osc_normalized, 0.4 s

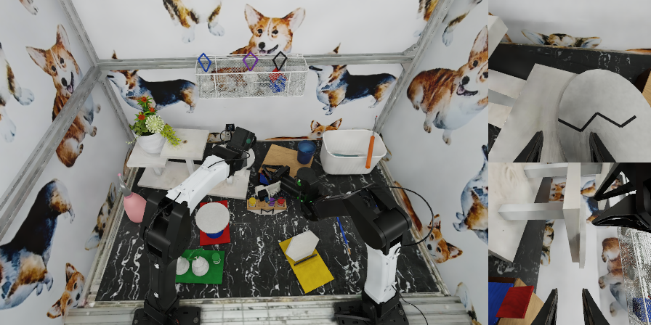R 454 -18 157, 71 70 -9, 8 5 100, 25. L 491 113 199, 73 14 -67, 12 -99 -8, 44. Camera -129 67 884, 65 -1 -76, -3 -100 -1

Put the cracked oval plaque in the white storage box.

[0.011, 0.007, -0.008, 0.003, -0.002, 0.008, 0.45, -0.028, 0.043, 0.035, 0.226, 0.231, -0.351, 0.04]
